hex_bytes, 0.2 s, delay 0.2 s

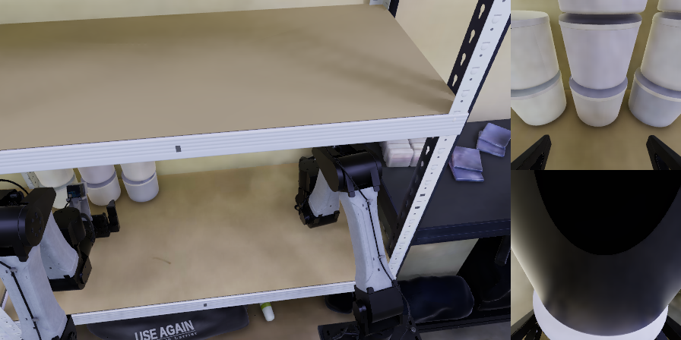R 216 839 879, 45 13 88, 89 -2 -45, 94. L -409 809 688, -12 24 96, 99 0 12, 94. Camera 880, 0 70 71, 100 0 0

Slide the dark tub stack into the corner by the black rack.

7F38036D08237FA7FF001800800800800800800000
